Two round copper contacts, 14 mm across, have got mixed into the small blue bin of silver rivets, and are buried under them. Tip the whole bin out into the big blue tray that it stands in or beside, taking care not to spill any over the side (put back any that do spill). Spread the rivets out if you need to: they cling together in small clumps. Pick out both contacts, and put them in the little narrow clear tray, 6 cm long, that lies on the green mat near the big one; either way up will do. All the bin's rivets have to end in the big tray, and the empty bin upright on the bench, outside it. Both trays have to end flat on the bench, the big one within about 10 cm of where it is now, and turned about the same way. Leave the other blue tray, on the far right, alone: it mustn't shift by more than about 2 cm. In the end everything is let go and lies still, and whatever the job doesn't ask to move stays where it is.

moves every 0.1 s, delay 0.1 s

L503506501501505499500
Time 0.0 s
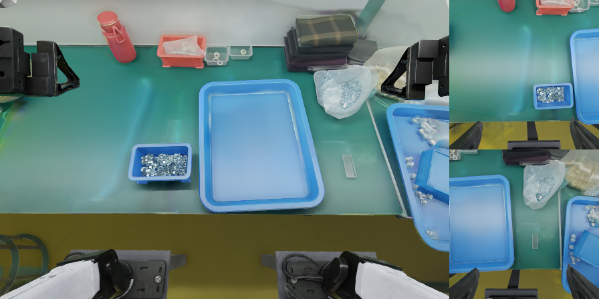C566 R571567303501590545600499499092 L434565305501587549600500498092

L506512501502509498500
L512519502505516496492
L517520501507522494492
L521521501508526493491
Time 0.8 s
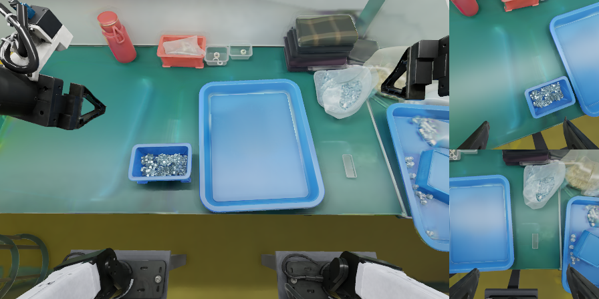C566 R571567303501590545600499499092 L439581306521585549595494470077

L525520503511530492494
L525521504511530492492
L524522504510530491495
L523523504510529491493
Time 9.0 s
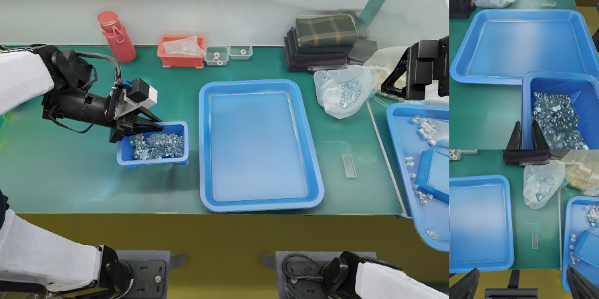C566 R571567303501590545600499499092 L466610314580560511512502401010

L512507495484472508490
L511510496482471508490
L509513498482469509490
L507514500483468510490
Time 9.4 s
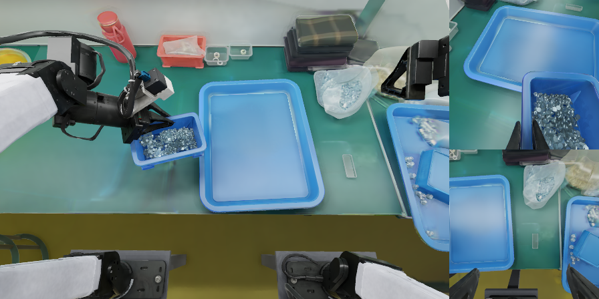C566 R571567303501590545600499499092 L472607315571565526534500406010

L506515501484468510490
L504515503485467511490
L502515505486467511490
L501515507487466512490
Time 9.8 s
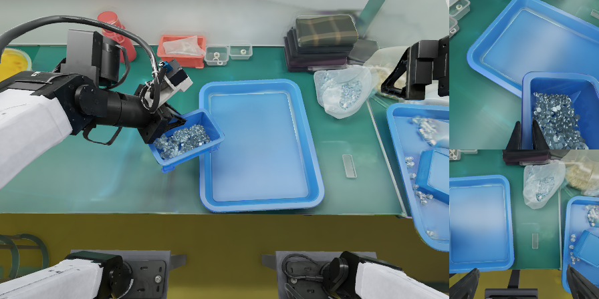C566 R571567303501590545600499499092 L478606315559573534557493418010

L499512510489466512490
L499507514491466512490
L499501519493466511490
L501499522494466511490
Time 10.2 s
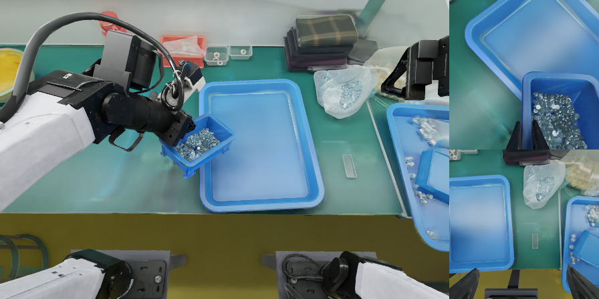C566 R571567303501590545600499499092 L482609313544582536575488434010

L501501522494466511490
L501501522494466511490
L502500522494467510490
L503499523495467509490
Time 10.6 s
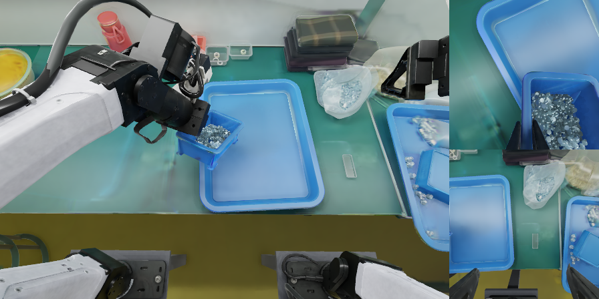C566 R571567303501590545600499499092 L486607314526590534592488462010

L504499523496467508490
L505500522496468508490
L505501522496469508490
L506501522496469507490
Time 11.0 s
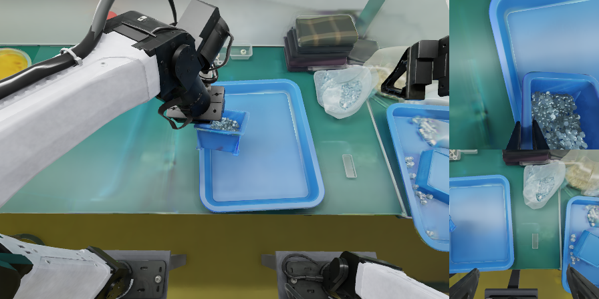C566 R571567303501590545600499499092 L490606316513595527599490490010

L507501522497470506490
L508503521497470505490
L509506521497470505490
L509512520496471504490
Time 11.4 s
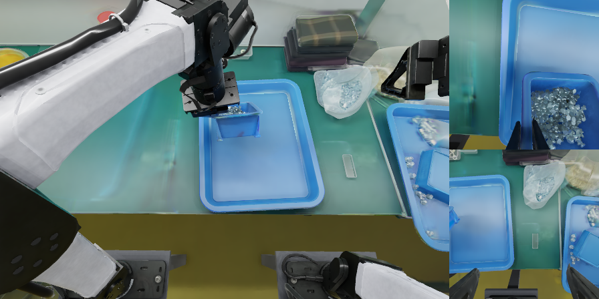C566 R571567303501590545600499499092 L495605318505598518598492519010

L510516519496472503490
L510519517495472503490
L512520516495473502490
L514521515495473500490
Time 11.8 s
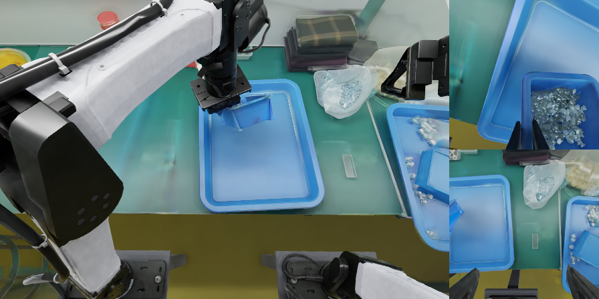C566 R571567303501590545600499499092 L499608321501600509589495546010

L514522514495473499490
L513521513494474498490
L512521513493475498490
L506518513491480496490
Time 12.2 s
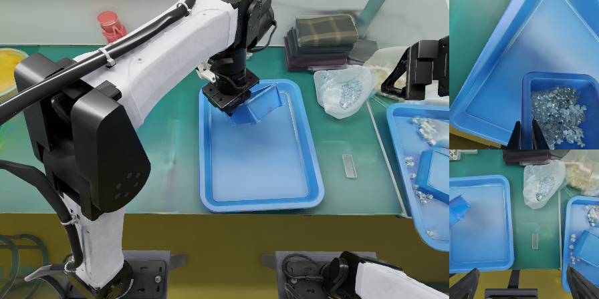C566 R571567303501590545600499499092 L504611323504600503575495566010

L501516512490485494490
L495513512490491492490
L492511513489495490490
L493511511489498489490
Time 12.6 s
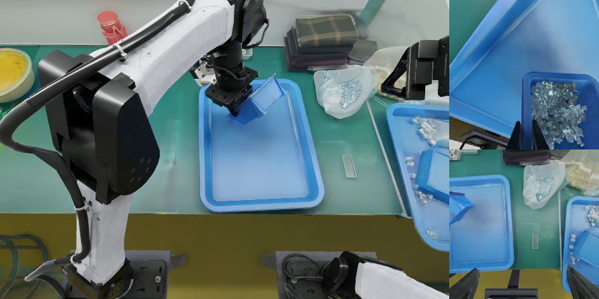C566 R571567303501590545600499499092 L507613323514599492562497578010

L496512510489500488490
L499513505489502487490
L501513502489502486490
L503512497489503485490
